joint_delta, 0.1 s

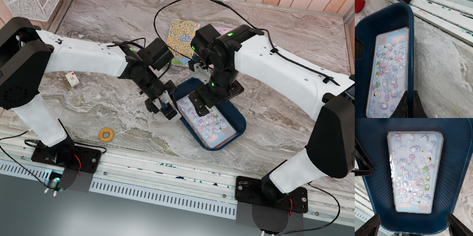R joints 45 91 72 -70 -3 0, 195 -99 114, -2 6 -100, 71 -70 -6, 90. L joints -42 96 53 -27 41 93, 174 -3 61, -26 -66 -71, -66 65 -37, 8. Camera -145 -60 725, 42 8 -91, 18 -98 0

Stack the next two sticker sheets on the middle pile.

R502527467547510501501 L504501500509474491492
